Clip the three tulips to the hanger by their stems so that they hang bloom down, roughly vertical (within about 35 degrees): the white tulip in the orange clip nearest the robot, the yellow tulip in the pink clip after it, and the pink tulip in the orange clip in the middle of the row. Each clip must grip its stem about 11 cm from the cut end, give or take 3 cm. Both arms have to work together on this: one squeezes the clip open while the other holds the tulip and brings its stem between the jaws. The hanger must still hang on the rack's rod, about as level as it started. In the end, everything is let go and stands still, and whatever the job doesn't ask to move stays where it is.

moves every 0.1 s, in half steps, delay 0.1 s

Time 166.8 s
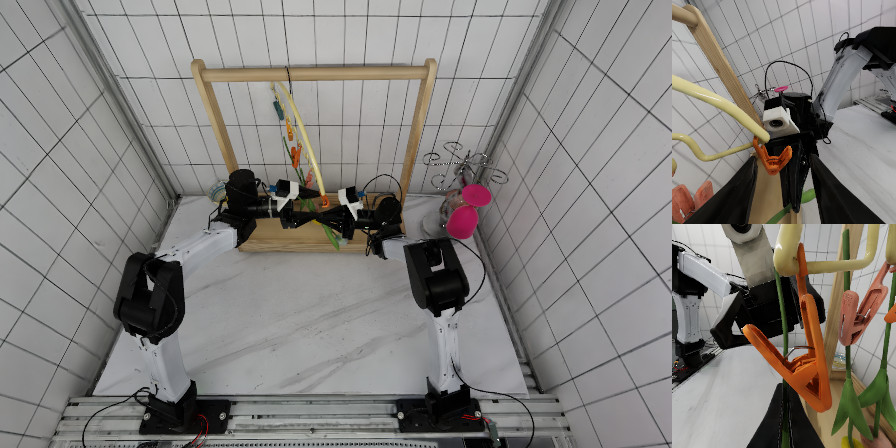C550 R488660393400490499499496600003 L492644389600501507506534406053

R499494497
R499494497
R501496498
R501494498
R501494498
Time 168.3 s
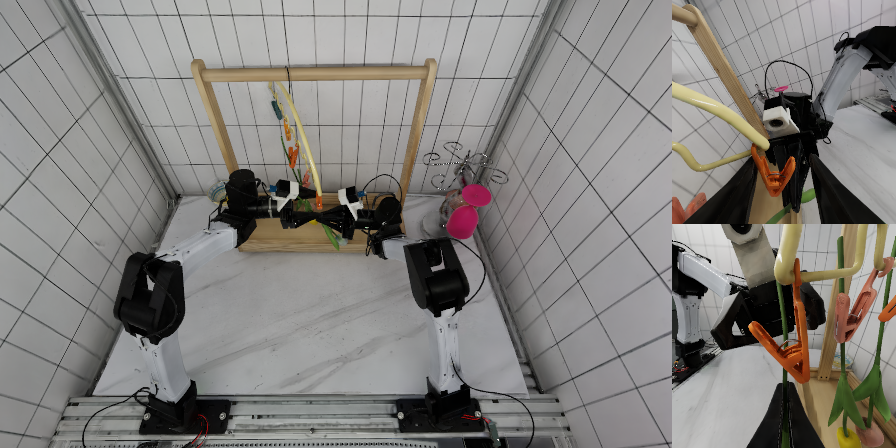C550 R488660393400490499499497600003 L492644389600501507506534406053

R501496498
R501496498
R500494500
R498494499
R501494498
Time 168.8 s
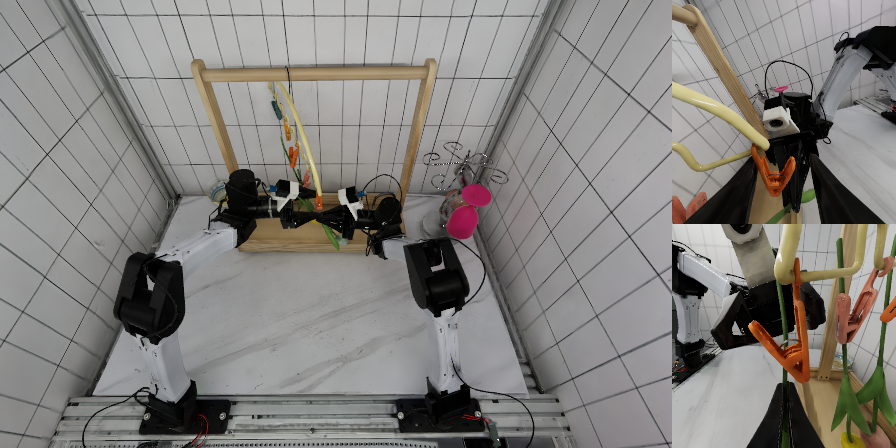C550 R488660392400490499499497600003 L492644389600501507506534406053

R501494498
R501494498
R499494497
R501494498
R500496500
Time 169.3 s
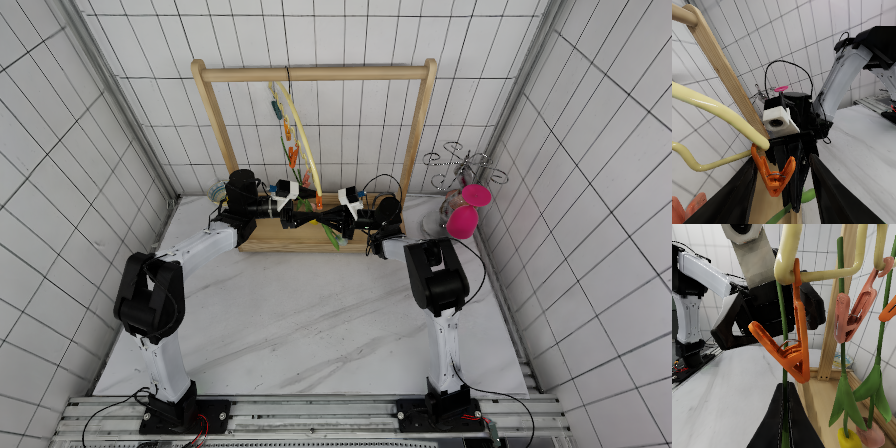C550 R488660392400490499499497600003 L492644389600501507506534406054

hold
hold
hold
hold
hold
hold
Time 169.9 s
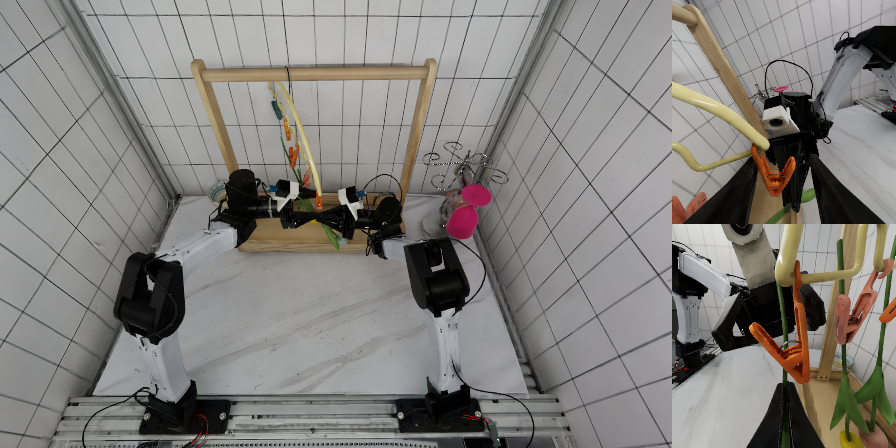C550 R488660392400490499499496600003 L492644389600501507506534406054

hold
hold
hold
hold
hold
hold
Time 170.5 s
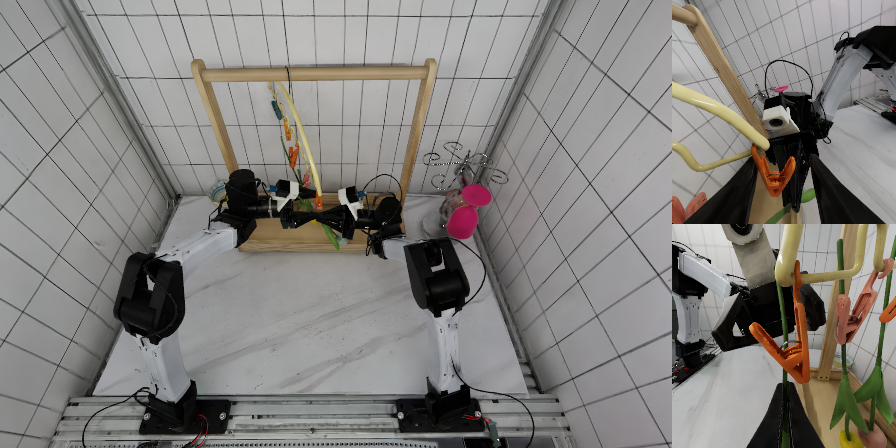C550 R488660392400490499499496600003 L492644389600501507506534406054

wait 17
R503502502502502501498 L504500505
R506504506503502499498 L505498510
R506504506 L504498512
R506506509504504498498 L502500508496500500500
R510508511504504498498 L500502504493500500500
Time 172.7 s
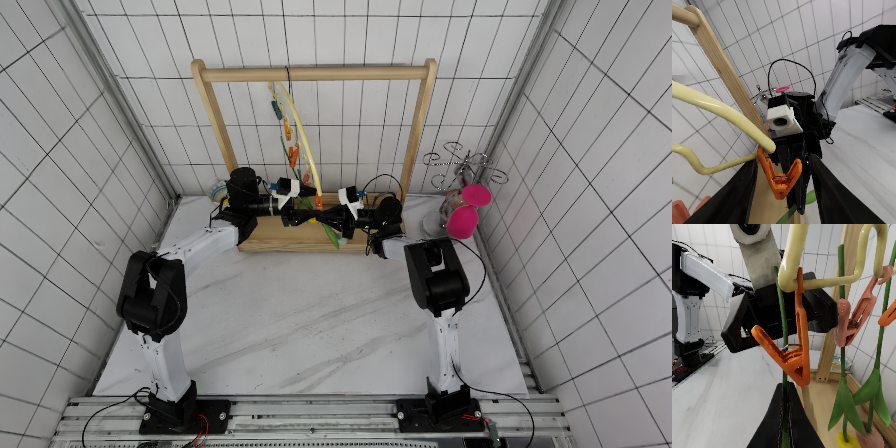C550 R488659393401490499500494600003 L493644390600501507506535406054

R508510510 L500502504482500498487
R506506509503504499498 L500502507472500499487
R503506507 L499504509462500497479
R502506504 L500504512454500498486
R504506505 L500502507466500498477
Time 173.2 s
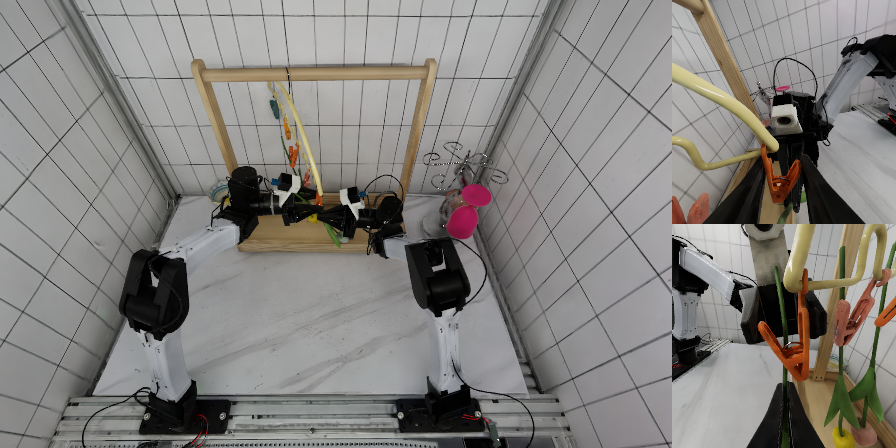C550 R489660393400490500501492600003 L493644392600501507507524403033

R502506504 L501506503475502499484
R502506504 L498510499484502499490
R504506505 L499514497488502500500
R504506505 L499514497490502501500
R502506504 L499514497492502502500
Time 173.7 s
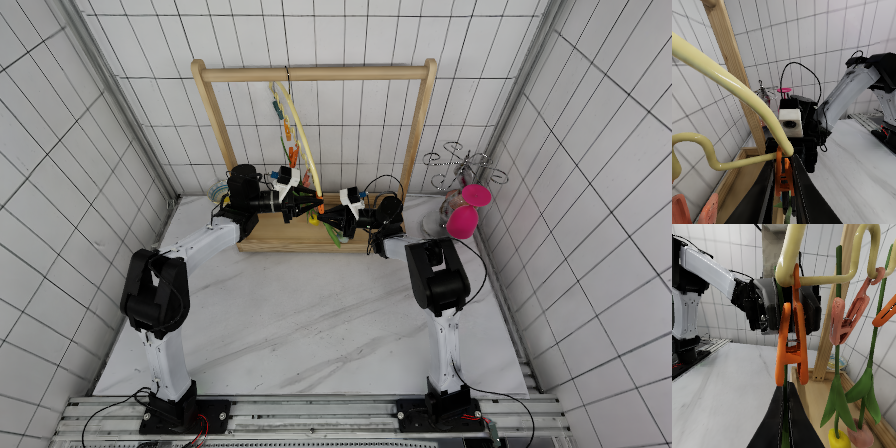C550 R489660393400490500501491600003 L493642393600500508507515401017

R502506504 L499514497492502502507
R501506506 L499514497492502502500
R502506504 L499514497492502502500
R502506504 L499514497492502502500
R502506504 L499514497492502502500
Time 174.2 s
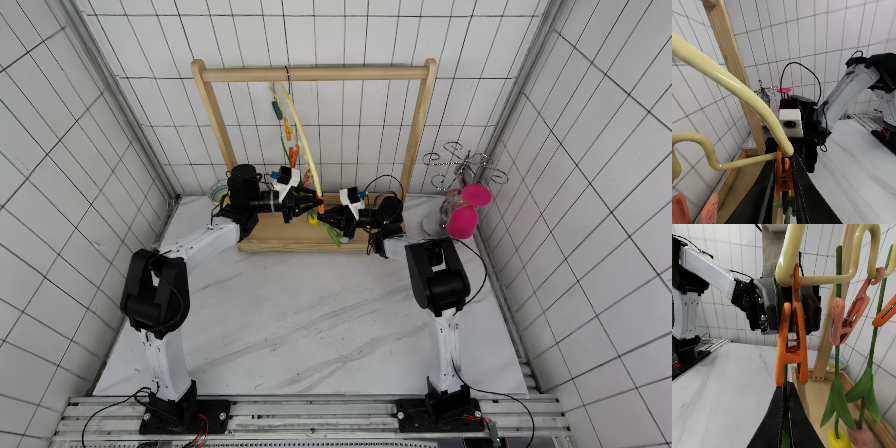C550 R489660393400490500501491600003 L493642393600500508507515401017

R502506504 L499514497493502500500
R501506506 L499514497493502500500
R502506504 L499514497493502500500
R502506504 L499514497493502500500
R502506504 L498514499493502500500
R502506504 L500514500493502500500
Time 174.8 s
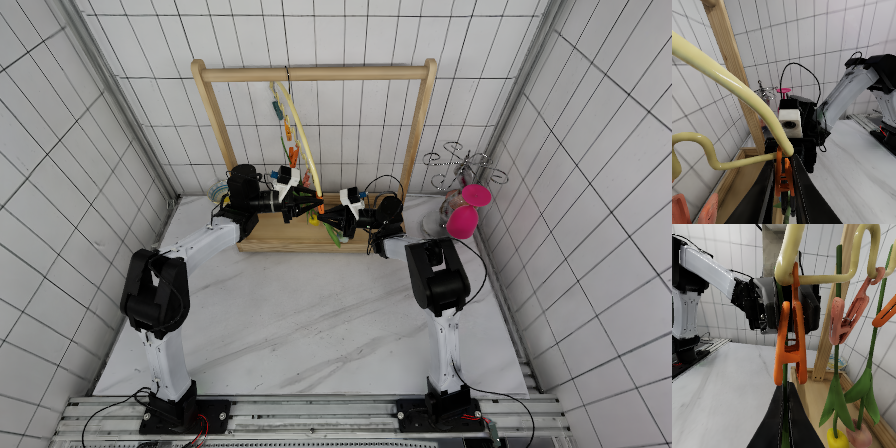C550 R489660393400490500501491600003 L493642392600500507507514401017

R502506504 L500514500494500501500
R502506504 L500514500494500501500
R501506503 L500514500494500501500
R499504502 L499514502494500501500
R500504500 L499514502494500501500
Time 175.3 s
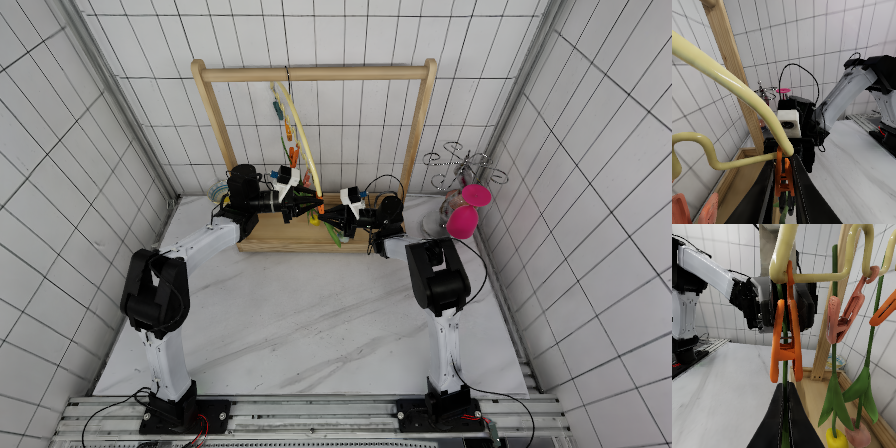C550 R489660394400490501502491600003 L493642392600500507507514401017

R500504500 L500514500494500501500
L499514502494500501500
L499514502
L499514502
L499514502
L499514502
L500514500
L500514500
L500514500
L500514500
R502504497498498499498 L500514500
R503502495501496498498 L500514500
R510504495 L501512498
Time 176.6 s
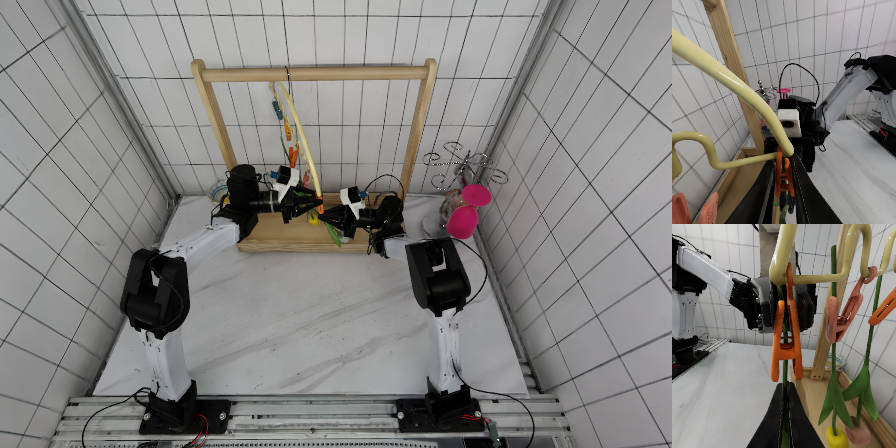C550 R489660394400491501502492600003 L493642392600500507507514401017

R515506495500494496498 L503512499
R513506494500494496498 L504510498
R513504494502494497498 L503510499
R511502493504494498498 L503508499
R510502492504494498498 L503508499
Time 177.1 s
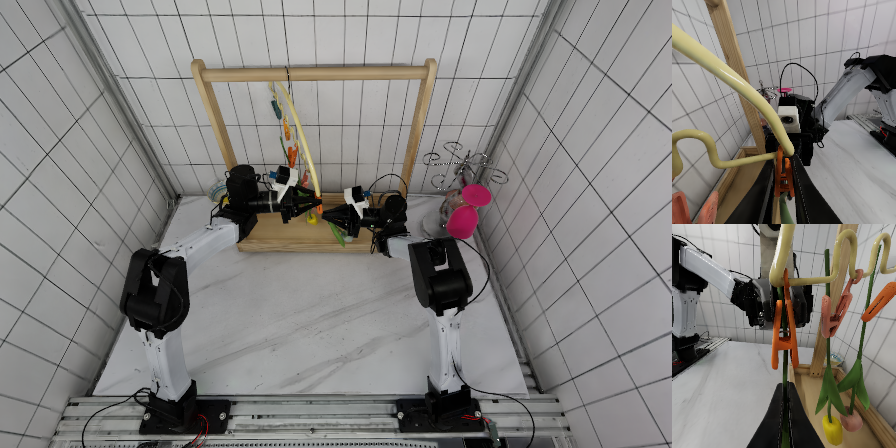C550 R492661395400492501502492600003 L492643393600500508507513401017

R511500493504494498498 L503508499
R510500492501494498498 L503508499
R507500493 L503508499
R503500492 L503508499
R501502491 L503508499
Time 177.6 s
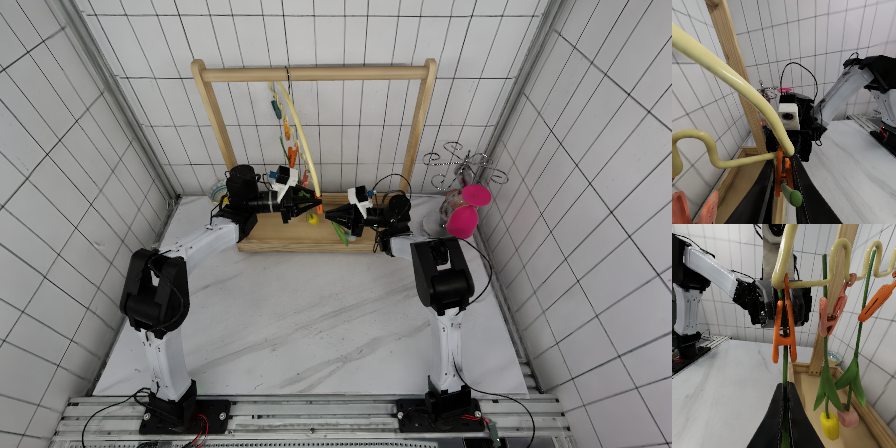C550 R494660395400492501501490600003 L492643393600500508507513401017

R498502492 L503506499
R500502493 L503506499
R500504493 L503506499
R500504493 L503506499
R499504494 L503508499
R499504494 L503506499
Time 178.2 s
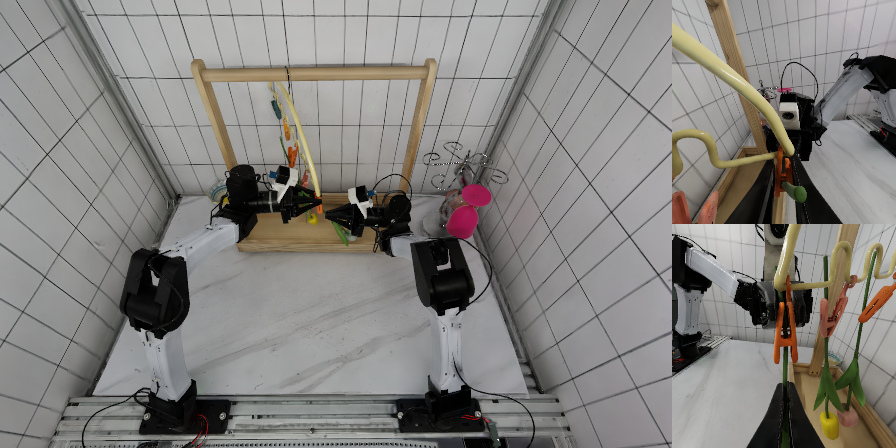C550 R494660395400492500501490600003 L492643393600500508508513401017

R499504494 L503506499
R499504494 L503506499
R499504494 L503506499
R499504494 L503506499
R499504494 L503506499
R499504494 L503506499
R499502494 L504506498
R499502494 L503506499
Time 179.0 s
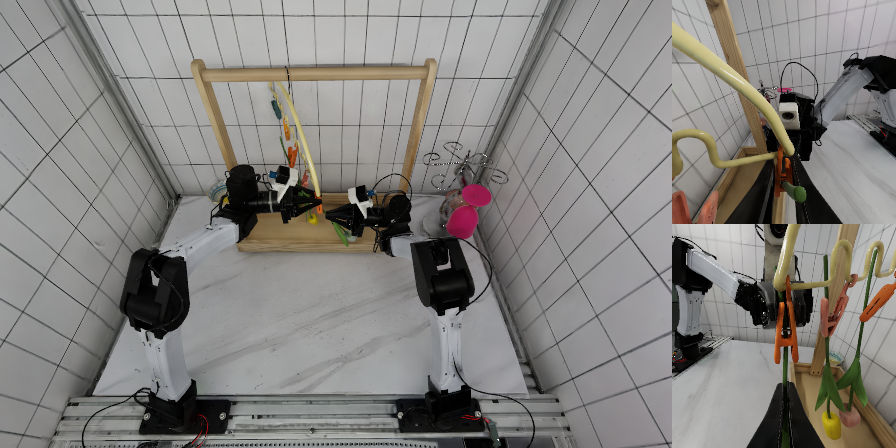C550 R494660394400492500501491600003 L492643393600500508508513401017

R499504494 L503506499
R498504496 L503506499
R498502496 L503506499
R498504496 L503506499
R499502494 L503506499
R499504494 L503506499
R499504494 L503506499
R498504496 L503506499
R499504494 L503506499497502501533
R499504494 L503506499499502502533
R499504497 L502498501503500499520
L498468503515496498500
L497448501523494493500
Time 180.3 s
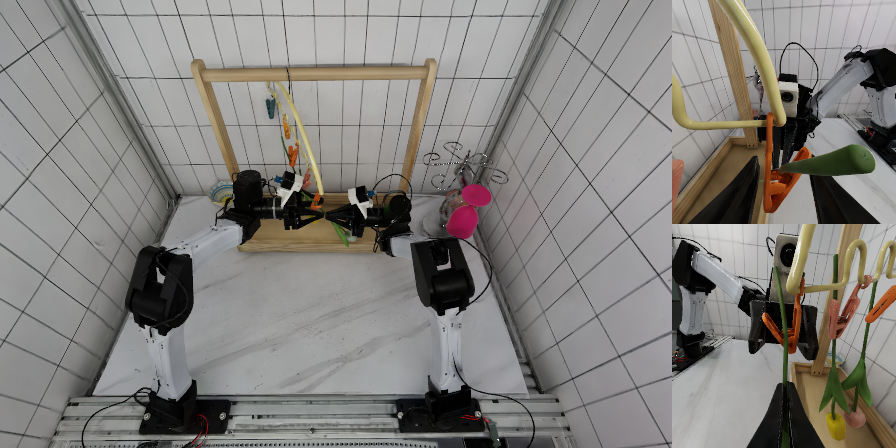C550 R494660394400492499499490600003 L493651392600504504504500400049

L497442501526494493500
L497440501529494492500
L498438496530494493500
L496436491530494493500
L496436491530494493500
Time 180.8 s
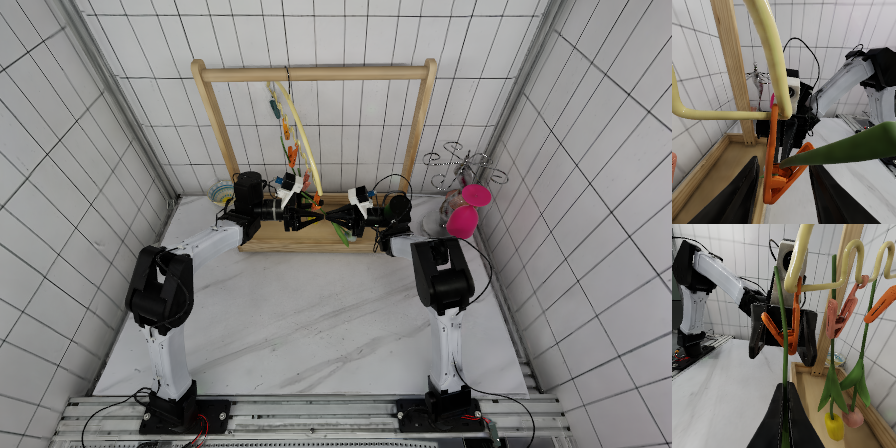C550 R494660394400492498499490600003 L493653392600505504504497400050

L495430492531494491500
L497420493534494491500
L497418493534494491500
L496416495537494490500
L496416495537494490500
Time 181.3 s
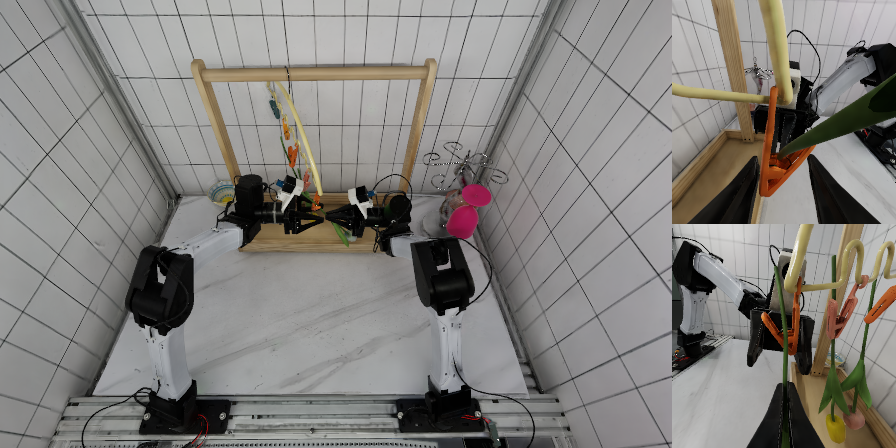C550 R494660394400492498499490600003 L493655392600506504504495400050

L496414495537494490500
L496414495537494490500
L496414495537494490500
L496414495537494490500
L496414495537494490500
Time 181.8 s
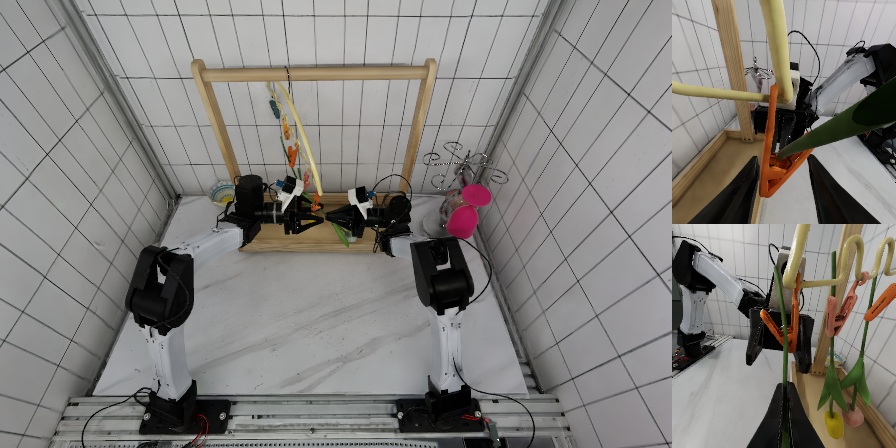C550 R494661394400492498499491600003 L493655392600506504504495400050

L497418493534496491500
L499432494530496490500
L500456500520498494500
L501476503514498497500
L500484504508500498500
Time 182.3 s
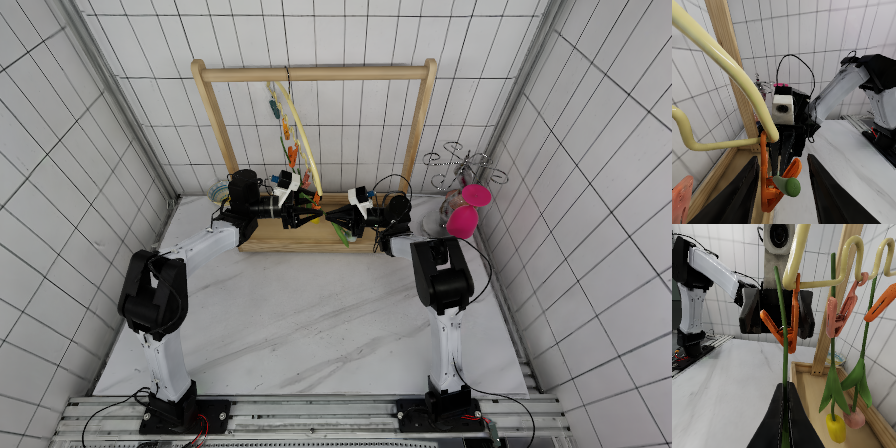C550 R494661394400492498499490600003 L493646391600502506506507400050

L500484504508500498500
L501484503508500498500
L501484503508500498500
L501484503508500498500
L501484503508500498500
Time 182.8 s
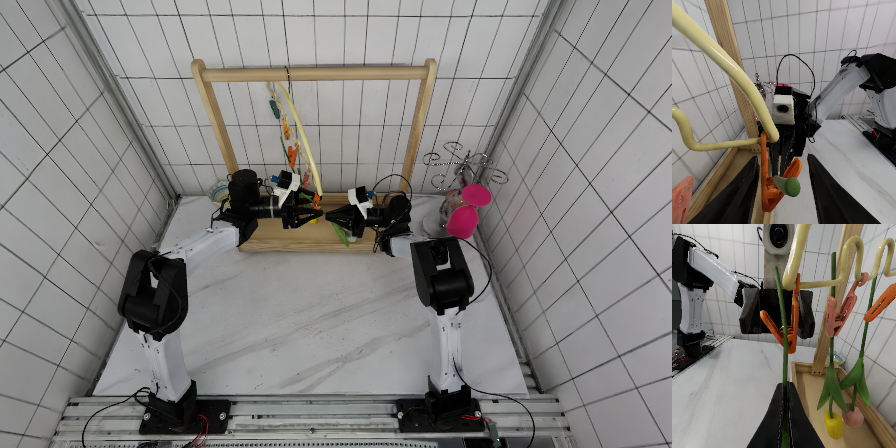C550 R494661394400492498499490600003 L493646391600502507506507400050

L501484503508500498500
L501484503507500497500
L501486503506500499500
L501490503
L499494502
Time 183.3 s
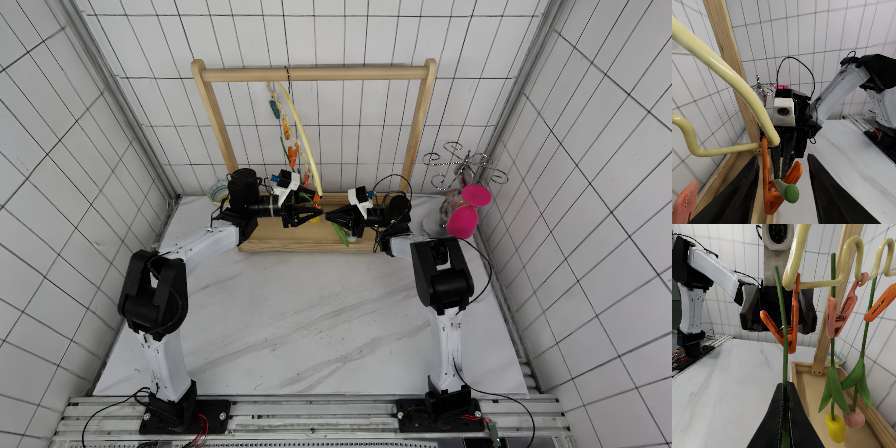C550 R494661394400492498499490600003 L493645391600502507506510401050

hold
hold
hold
hold
hold
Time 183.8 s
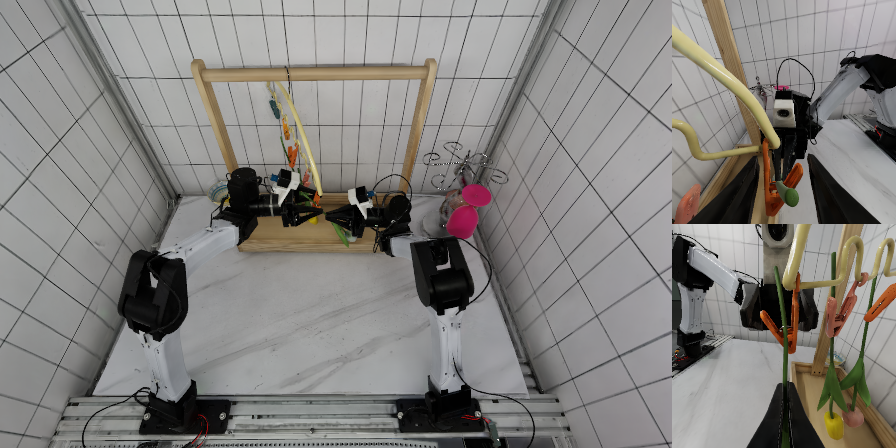C550 R494661394400492498499490600003 L493645391600501507506511401050

hold
hold
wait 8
R506506499499506497498 L480500497
R513512498498512496498 L460500496
R530528497492524490498 L445500494
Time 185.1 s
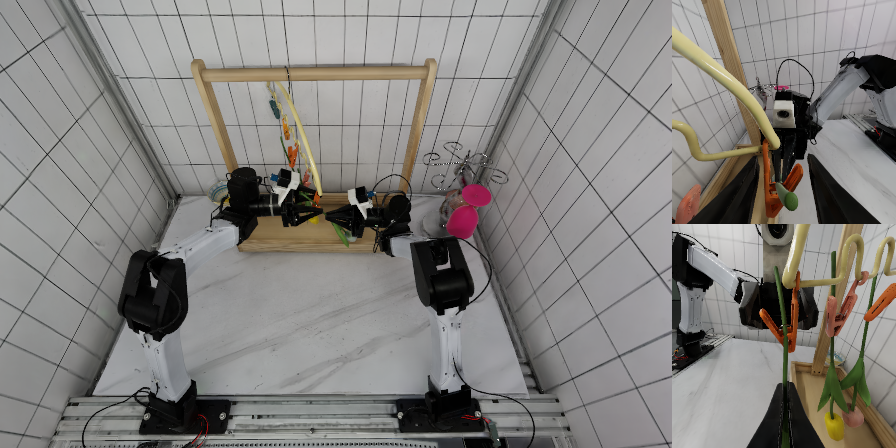C550 R494662394400493499500491600003 L492644391600501506506510401050

R546528494491534488498 L432502493
R560518495502538482498 L435506490
R562516499512540477498 L445510489
R558520501521536471498 L460512489
R557526500523532467498 L471514486
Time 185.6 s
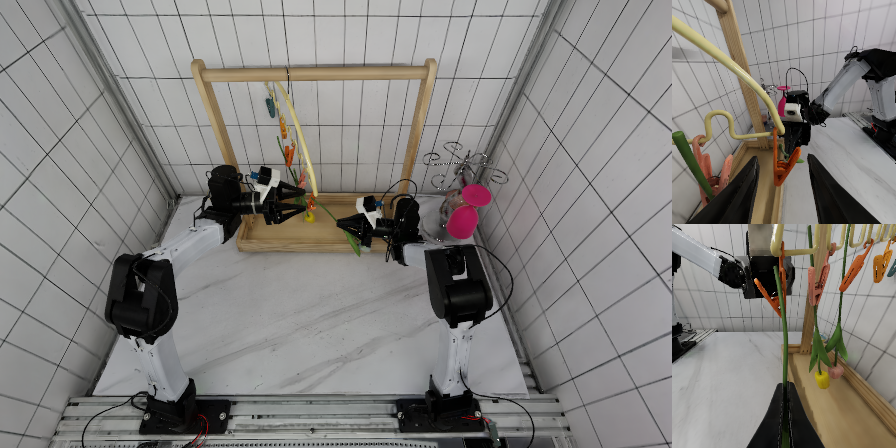C550 R503669394402502519519494598003 L481642391600501507507512401050

R558524498527526465498 L482514487
R559522497529524464498 L489514488
R563518494532522463498 L491512492
R565514491532520463498 L491512492
R545508488524512473498 L493510496
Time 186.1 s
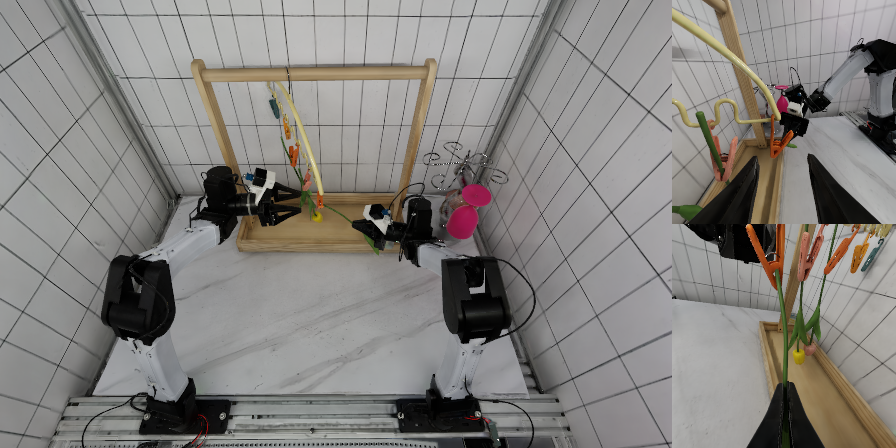C550 R515673397409517539534473590003 L479643390600501506506511401050

R539502487523508479498 L493508496
R536500484521506482498 L495508497
R537498483519506484498 L495508497
R536490484518506486498 L495508497
R521484485516504489498 L494508499
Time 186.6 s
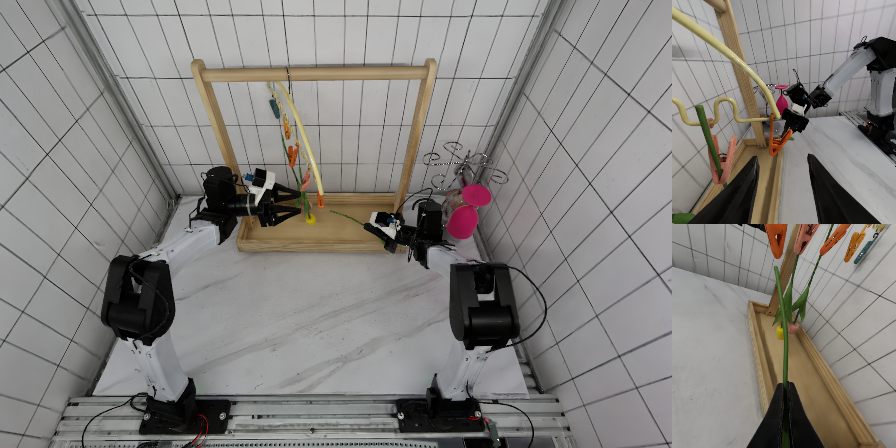C550 R523676398416524548536459584003 L479643390600501506506511401050

R515484483512502491498 L494506499
R515486483511502493498 L494504499
R519488484511502493498 L495504497
R521488482511502493498 L497504498
R518486483511502493498 L497504498
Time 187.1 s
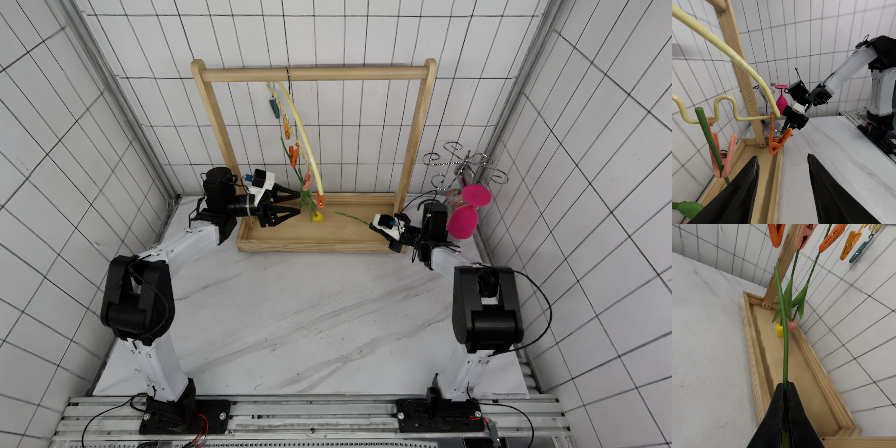C550 R527676398419526552536452580003 L479644390600501506506511401050

R512484481510500495498 L497504498
R506484483509500496498 L497504498
R502484482506498499498 L497504498
R502484482 L497504498
R502482482 L496504500
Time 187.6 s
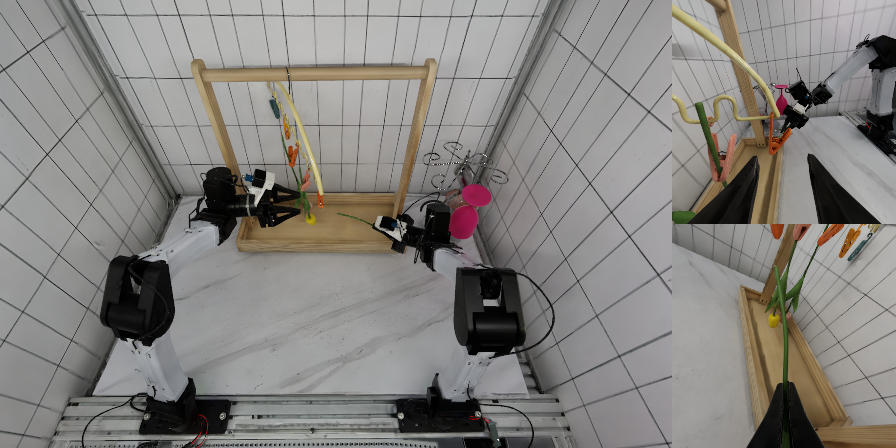C550 R529677398421527554536449578003 L479644390600501506506511401050

R502482482 L496502500
R499480483
R499480483506498501498
R499480483506498501498
R499480483506498501498
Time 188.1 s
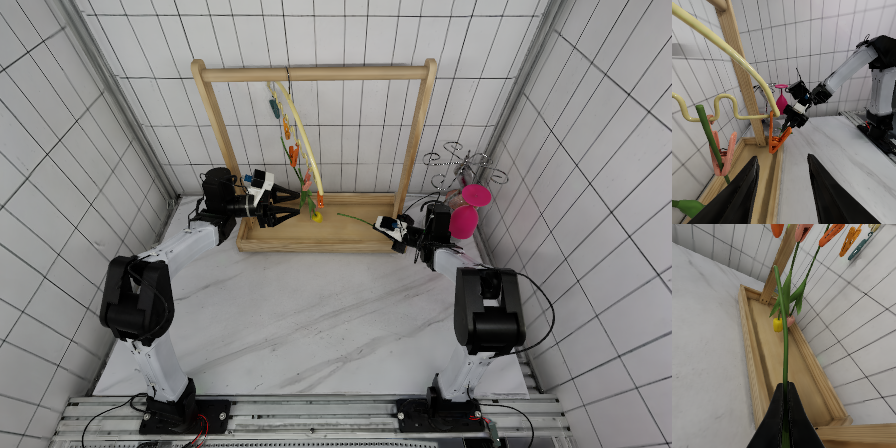C550 R529677398421527554536449578003 L478644390600501506506511401050

R499478483506498501498
R499478483506496501498
R499478483506496501498
R499478483506496501498
R499478483506496501498
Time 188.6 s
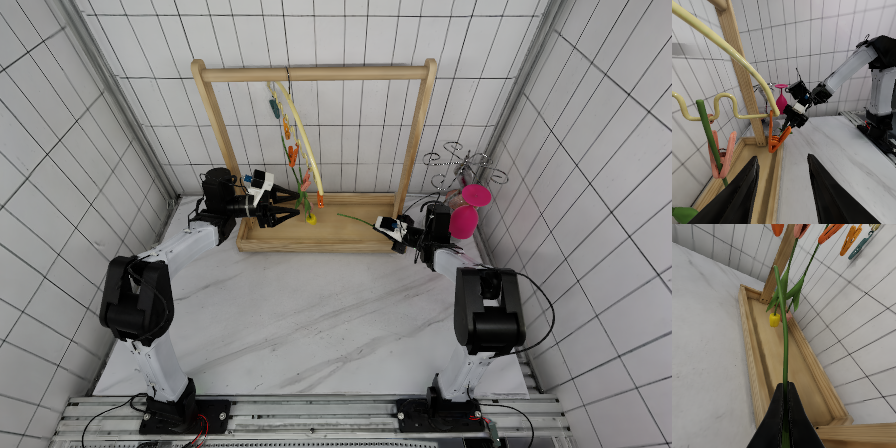C550 R529677398421528554536449578003 L478644390600501506506510401050

R499478483506496501498
R498480485506496501498
R496488488
R497498493
R498502496
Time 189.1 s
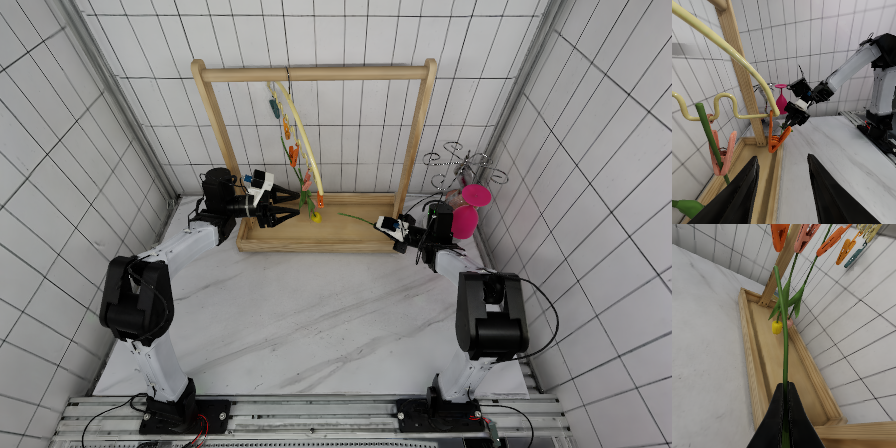C550 R529674397420526555536447577003 L478644390600501506506510401050

R498502496
R498500496
R498500496
R498500496
R498500496
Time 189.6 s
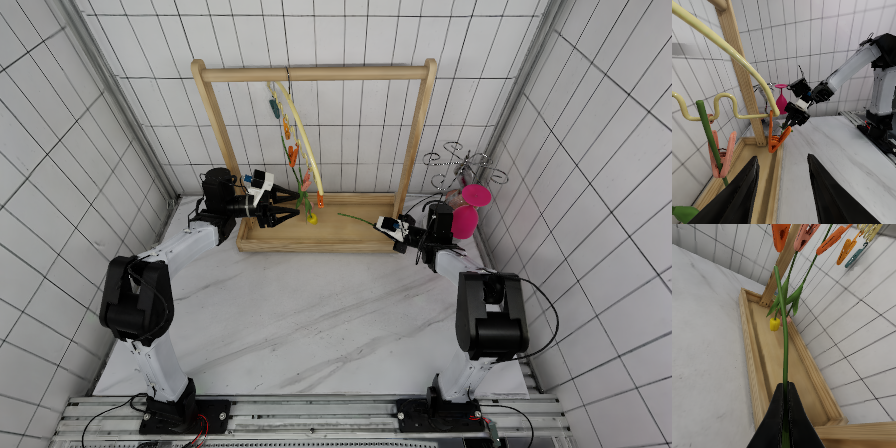C550 R529674396420526555536447577003 L478644390600501506506510401050

R498500496
hold
hold
hold
hold
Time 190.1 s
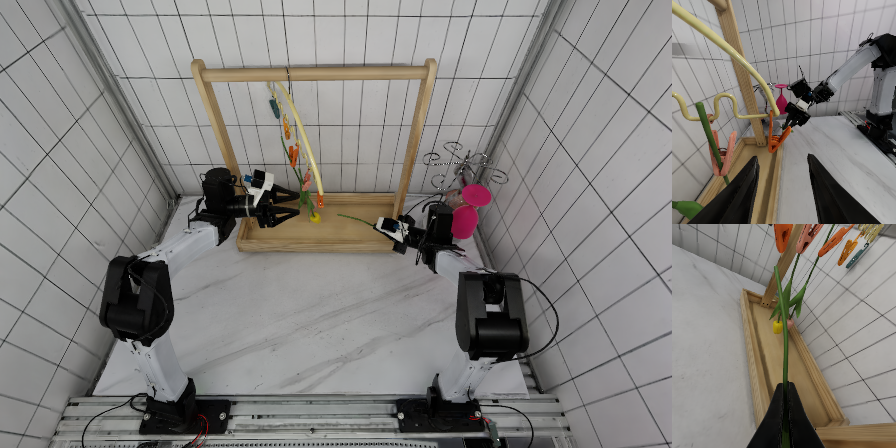C550 R529675396420526554535447577003 L478644390600501506506510401050

hold
hold
hold
hold
hold
